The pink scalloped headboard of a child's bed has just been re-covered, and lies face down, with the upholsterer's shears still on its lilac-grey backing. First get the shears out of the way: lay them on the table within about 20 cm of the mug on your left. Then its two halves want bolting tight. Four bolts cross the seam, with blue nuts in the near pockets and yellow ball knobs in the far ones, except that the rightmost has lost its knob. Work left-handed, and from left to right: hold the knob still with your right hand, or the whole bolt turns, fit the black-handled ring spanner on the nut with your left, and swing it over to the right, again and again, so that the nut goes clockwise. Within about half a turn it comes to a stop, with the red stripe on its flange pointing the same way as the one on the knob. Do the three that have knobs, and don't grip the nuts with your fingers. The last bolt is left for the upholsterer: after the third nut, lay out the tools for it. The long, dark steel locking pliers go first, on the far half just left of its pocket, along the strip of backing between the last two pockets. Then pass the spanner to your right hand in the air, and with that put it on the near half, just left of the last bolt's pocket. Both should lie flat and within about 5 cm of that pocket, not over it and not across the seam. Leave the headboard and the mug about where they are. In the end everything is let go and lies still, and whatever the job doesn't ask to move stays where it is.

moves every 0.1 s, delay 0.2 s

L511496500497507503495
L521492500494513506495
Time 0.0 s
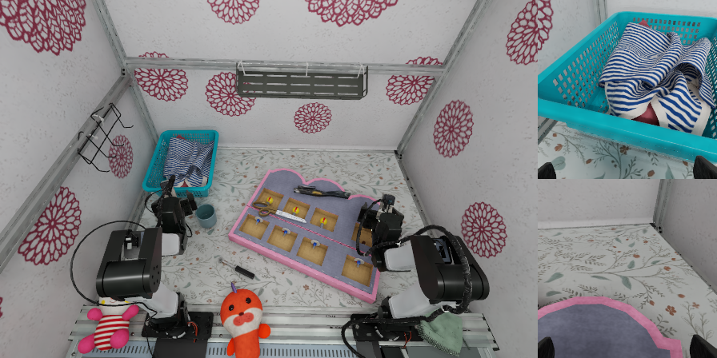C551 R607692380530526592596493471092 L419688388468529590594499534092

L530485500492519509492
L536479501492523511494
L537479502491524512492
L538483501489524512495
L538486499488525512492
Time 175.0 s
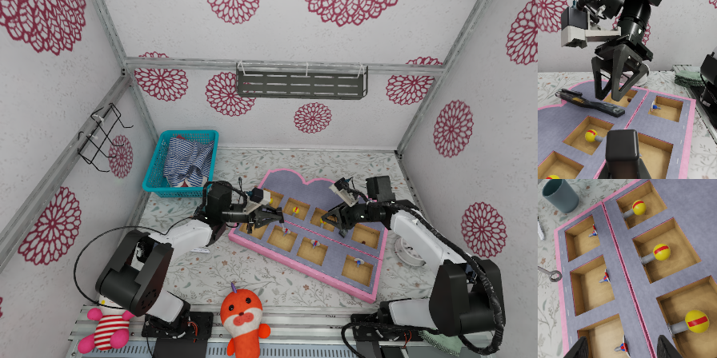C551 R551678360426560530560539570047 L515664352599513503503499400015

R469464492529473518500
R471465491529473518500
R470469490528474518500
R469471489527474518500
R462471489528475518500
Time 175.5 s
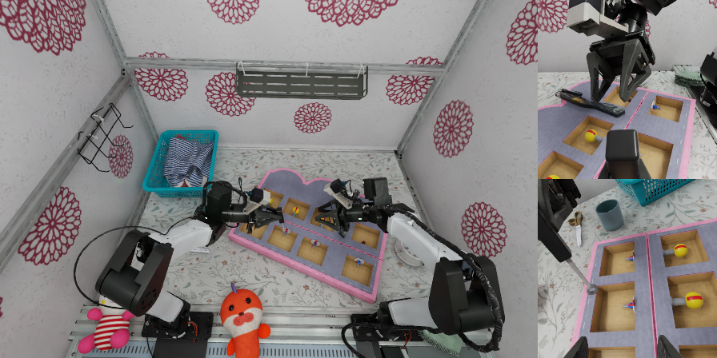C551 R542672357411540520532525591047 L515664352599513503503499400015

R456471490529476519500
R454479488525480516500
R459483489519484513500
R469484492515488511500
R475484495511492509500
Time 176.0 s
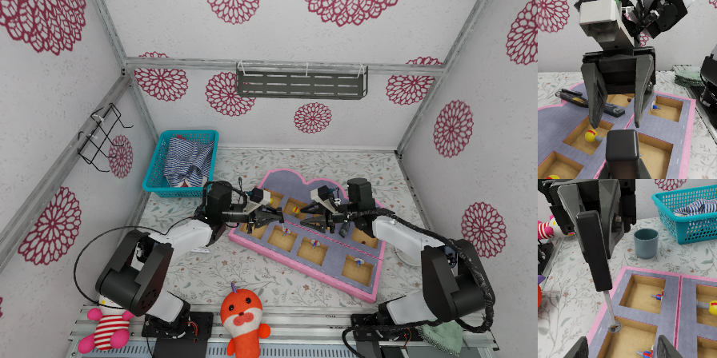C551 R527672353404526504507509599047 L515664352599513503503499400015

R478486496509494507500
R480487496507495506500
R485488498507497505500
R487487499507498504500
R488487499507498504500
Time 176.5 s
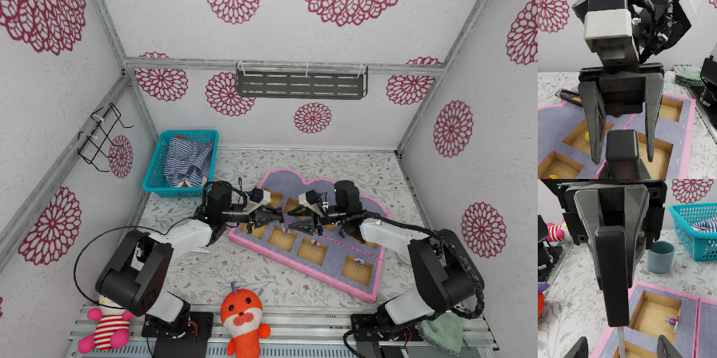C551 R519673352403523499501506600047 L515664352599513503503499400015

R487488499507497504500
R487488500506497505500
R486488500507498505500
R487485500507498505500
R490484500508498505500
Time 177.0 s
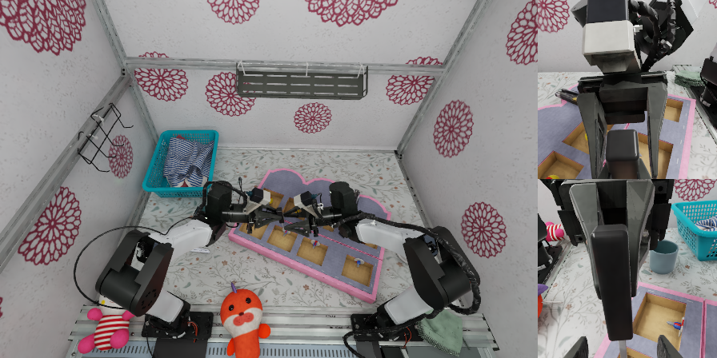C551 R516674351403523499501507600047 L515664352599513503503499400015

R493483501507498505500
R494484501507498505500
R494484500507497505500
R494484500507497505500
R495485500507497505500
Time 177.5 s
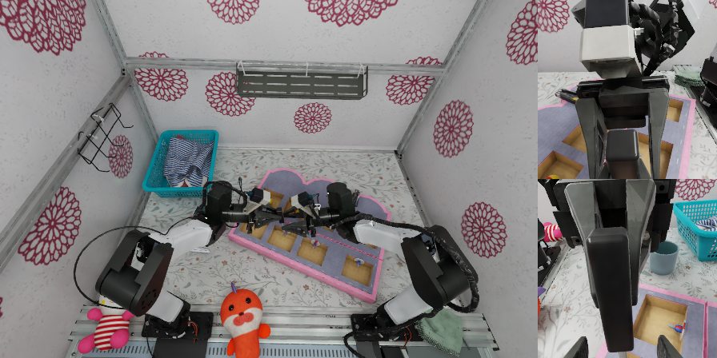C551 R515674351403524499501507600047 L515664352599513503503499400015

R496486500506497504500
R497489500504498503500
R498492500503498502500
R499496499
R500498499
